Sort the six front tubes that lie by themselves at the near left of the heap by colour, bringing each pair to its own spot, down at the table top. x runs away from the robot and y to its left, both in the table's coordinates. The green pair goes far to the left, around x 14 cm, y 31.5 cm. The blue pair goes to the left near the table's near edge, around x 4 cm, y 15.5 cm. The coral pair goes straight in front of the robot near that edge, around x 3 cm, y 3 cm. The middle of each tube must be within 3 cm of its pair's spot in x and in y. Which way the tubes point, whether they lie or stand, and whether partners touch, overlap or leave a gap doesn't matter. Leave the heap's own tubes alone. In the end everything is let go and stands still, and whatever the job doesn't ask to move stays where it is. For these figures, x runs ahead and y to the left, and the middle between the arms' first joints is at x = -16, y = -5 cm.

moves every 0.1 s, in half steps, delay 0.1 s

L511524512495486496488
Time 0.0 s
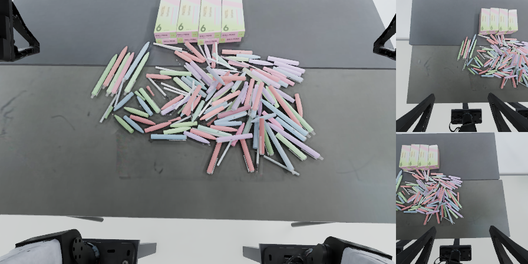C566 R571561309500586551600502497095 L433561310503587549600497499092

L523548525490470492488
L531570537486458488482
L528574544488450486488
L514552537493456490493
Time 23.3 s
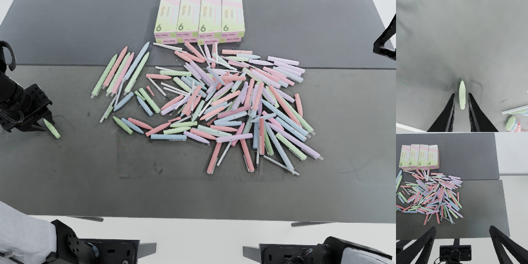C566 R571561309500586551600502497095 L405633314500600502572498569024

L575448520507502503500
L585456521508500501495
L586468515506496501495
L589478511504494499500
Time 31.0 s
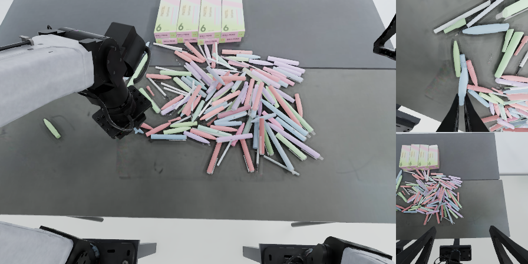C566 R571561309500586551600502497095 L460626305499600505567497574010

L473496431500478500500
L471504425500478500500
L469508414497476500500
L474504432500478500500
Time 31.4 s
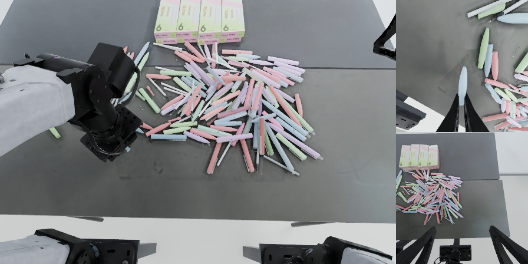C566 R571561309500586551600502497095 L456626294499600505561497579010

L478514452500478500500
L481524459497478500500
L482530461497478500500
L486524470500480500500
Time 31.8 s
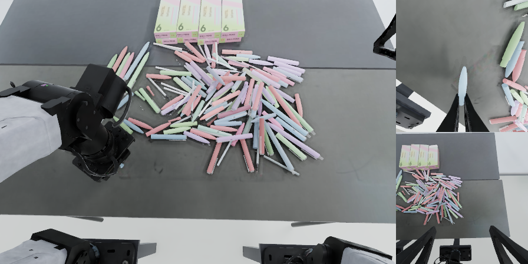C566 R571561309500586551600502497095 L454629287498600503554499584010

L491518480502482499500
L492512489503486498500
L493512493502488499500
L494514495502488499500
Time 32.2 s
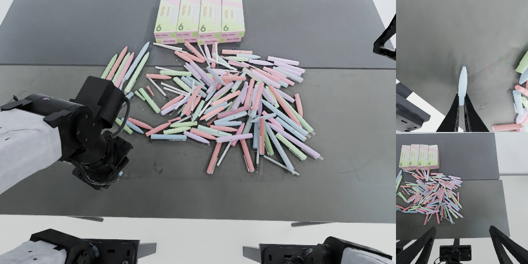C566 R571561309500586551600502497095 L453632285498600503549499587010

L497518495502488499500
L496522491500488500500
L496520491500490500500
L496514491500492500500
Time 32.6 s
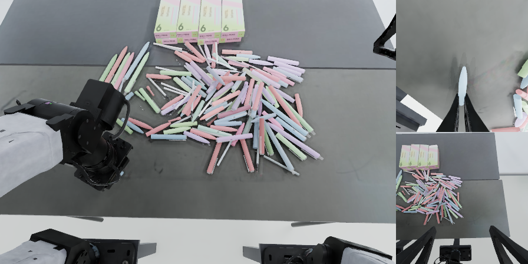C566 R571561309500586551600502497095 L453634285498600504546497589010

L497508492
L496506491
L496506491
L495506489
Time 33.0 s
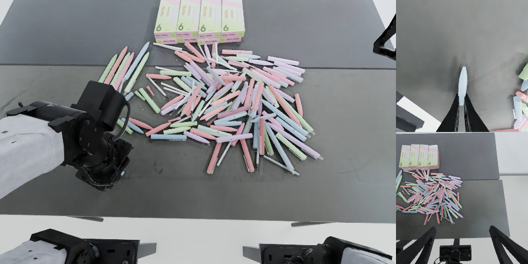C566 R571561309500586551600502497095 L453634285498600505545496589010

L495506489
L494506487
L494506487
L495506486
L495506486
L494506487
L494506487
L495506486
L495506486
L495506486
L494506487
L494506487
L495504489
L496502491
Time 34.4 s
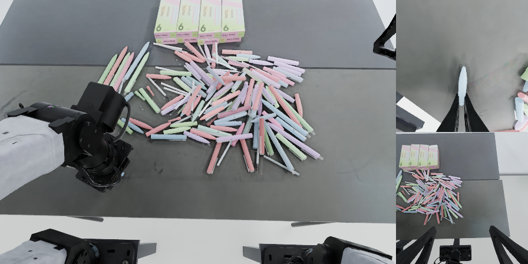C566 R571561309500586551600502497095 L453635285498600505545497589010

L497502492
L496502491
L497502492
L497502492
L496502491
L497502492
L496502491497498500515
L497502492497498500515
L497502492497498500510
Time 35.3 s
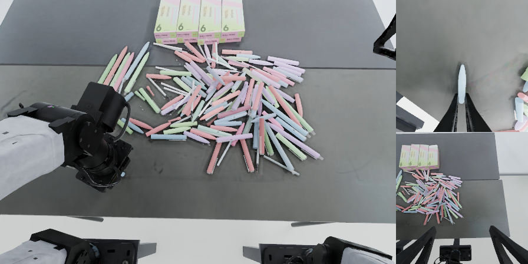C566 R571561309500586551600502497095 L453635285498600505544497590024

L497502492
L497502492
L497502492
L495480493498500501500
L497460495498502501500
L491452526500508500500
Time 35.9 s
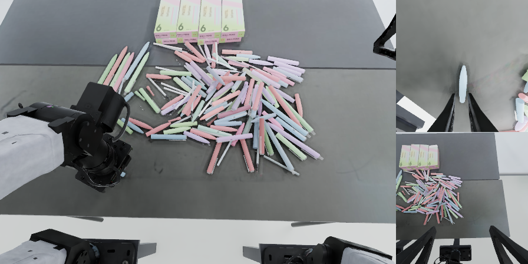C566 R571561309500586551600502497095 L452634283498600503544499590024

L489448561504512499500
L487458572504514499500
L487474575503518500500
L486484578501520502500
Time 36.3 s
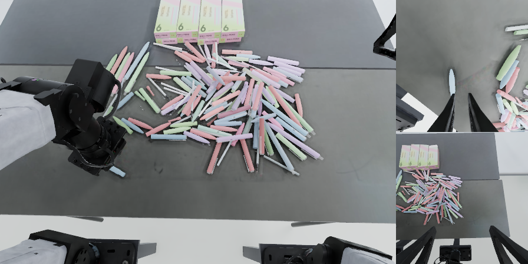C566 R571561309500586551600502497095 L450628294498600505546496589024

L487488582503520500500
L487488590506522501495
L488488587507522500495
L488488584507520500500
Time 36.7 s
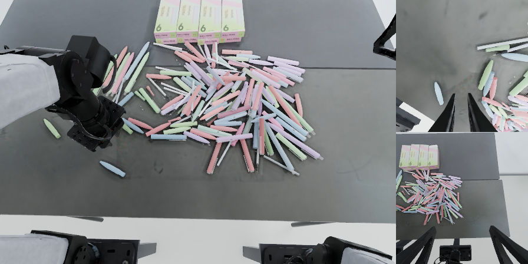C566 R571561309500586551600502497095 L448628306498600504552498586020

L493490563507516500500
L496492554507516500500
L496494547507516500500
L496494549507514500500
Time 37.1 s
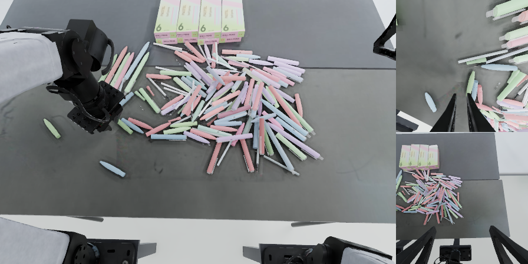C566 R571561309500586551600502497095 L447628313498600505557497582020

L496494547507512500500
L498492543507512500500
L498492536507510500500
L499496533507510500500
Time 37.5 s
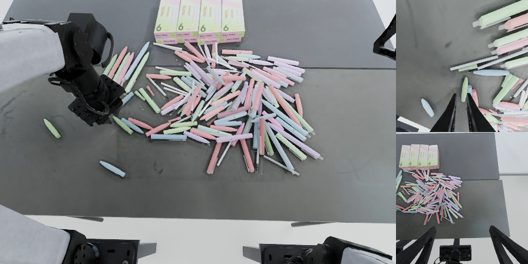C566 R571561309500586551600502497095 L446628317498600505560497580020

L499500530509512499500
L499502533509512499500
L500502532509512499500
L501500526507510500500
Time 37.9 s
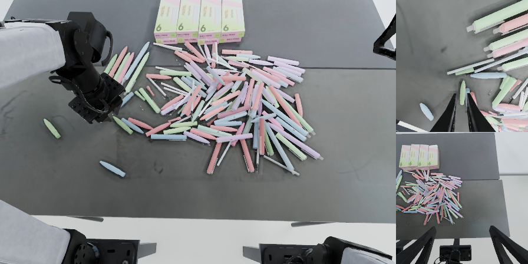C566 R571561309500586551600502497095 L445629319498600506562496578020

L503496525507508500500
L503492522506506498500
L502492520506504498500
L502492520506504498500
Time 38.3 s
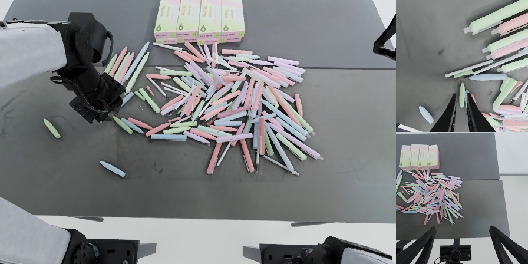C566 R571561309500586551600502497095 L445630319498600507563496577020

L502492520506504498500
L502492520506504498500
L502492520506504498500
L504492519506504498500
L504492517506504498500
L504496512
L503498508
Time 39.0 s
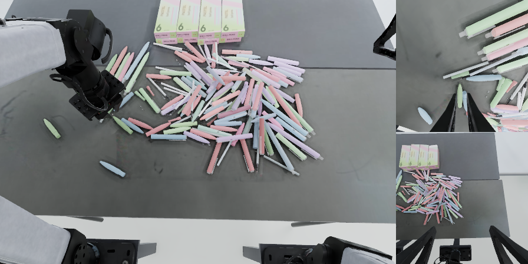C566 R571561309500586551600502497095 L445629321499600508564494576020

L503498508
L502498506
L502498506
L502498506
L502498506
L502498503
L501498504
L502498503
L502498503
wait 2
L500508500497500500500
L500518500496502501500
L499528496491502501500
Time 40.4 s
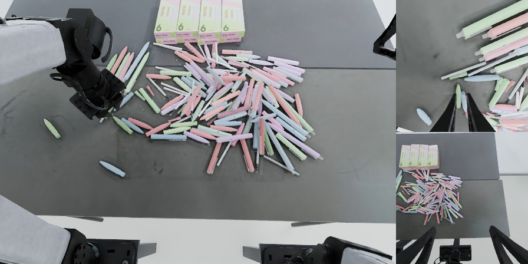C566 R571561309500586551600502497095 L445630322499600508565494576020

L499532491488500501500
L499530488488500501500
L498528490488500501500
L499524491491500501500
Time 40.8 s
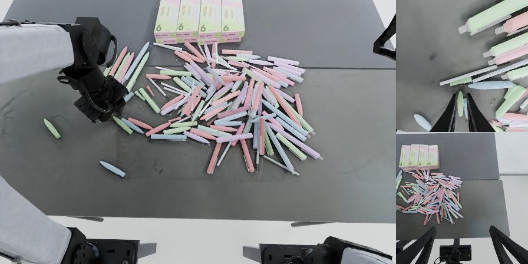C566 R571561309500586551600502497095 L445635320499600502565499576020

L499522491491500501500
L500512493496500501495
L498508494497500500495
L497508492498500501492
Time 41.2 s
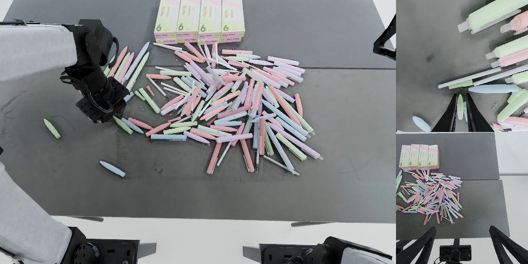C566 R571561309500586551600502497095 L446636321500600501565499576015

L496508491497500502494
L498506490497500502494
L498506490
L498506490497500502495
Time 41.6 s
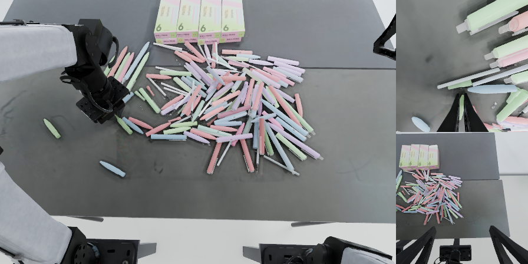C566 R571561309500586551600502497095 L446636321499600501565499576009

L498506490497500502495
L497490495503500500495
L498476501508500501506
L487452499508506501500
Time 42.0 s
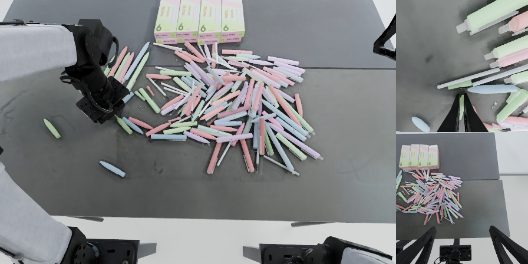C566 R571561309500586551600502497095 L446636321499600501565499576009

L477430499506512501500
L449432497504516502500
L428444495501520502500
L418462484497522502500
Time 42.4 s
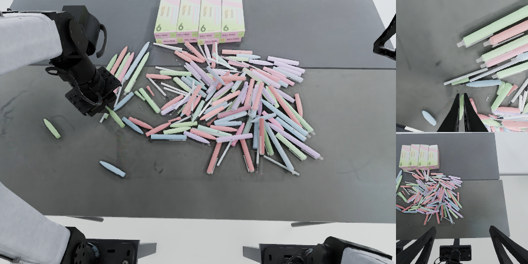C566 R571561309500586551600502497095 L439628324500600506568496573009

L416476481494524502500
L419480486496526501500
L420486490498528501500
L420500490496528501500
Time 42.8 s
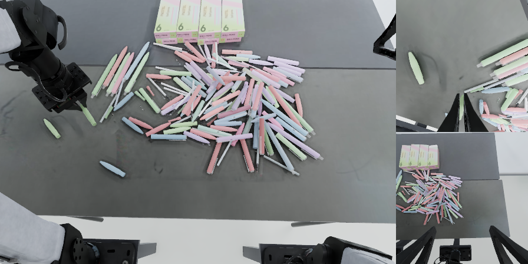C566 R571561309500586551600502497095 L422625323499600506574497567009

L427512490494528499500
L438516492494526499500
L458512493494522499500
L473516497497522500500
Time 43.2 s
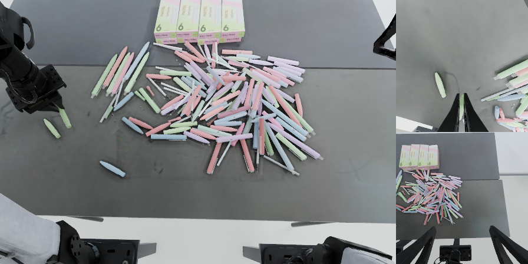C566 R571561309500586551600502497095 L412627322500600504579498561009

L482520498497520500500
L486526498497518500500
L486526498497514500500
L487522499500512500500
